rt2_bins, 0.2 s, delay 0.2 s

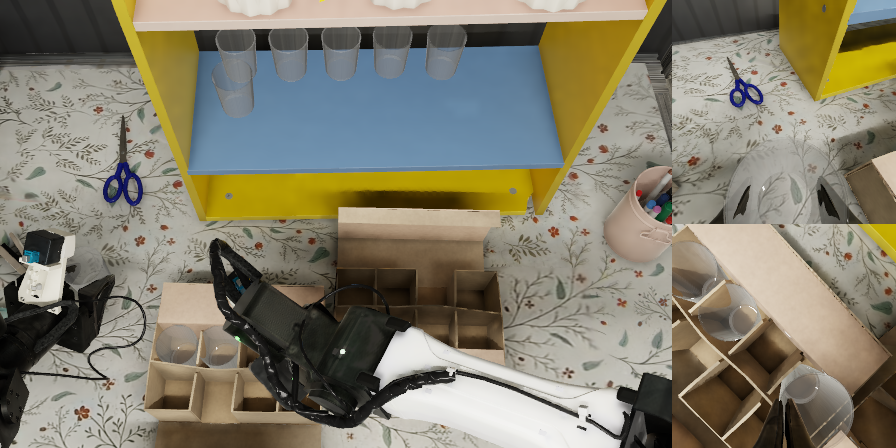R 225 50 108, 33 30 -89, 71 -71 2, 4. L 325 302 95, 81 -30 -50, -34 -94 2, 45. Camera 2 -8 869, 46 0 -89, -1 -100 0

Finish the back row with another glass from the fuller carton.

0 135 100 141 129 128 124 255 142 114 167 131 115 153 146
